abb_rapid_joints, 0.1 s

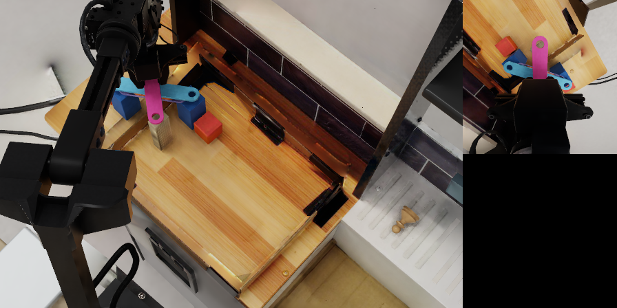R joints 34 17 6 1 66 164, 291 202 110, 0 1 -100, -76 65 1, 20. Camera 28 -152 857, 30 25 -92, 64 -77 0
MoveAbsJ [34.2,16.7,5.7,1.2,66.0,164.4], vmax, fine, tool0;
g_MoveTo 20.3;

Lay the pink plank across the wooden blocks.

MoveAbsJ [34.3,17.3,5.4,0.6,66.0,164.4], vmax, fine, tool0;
g_MoveTo 8.9;
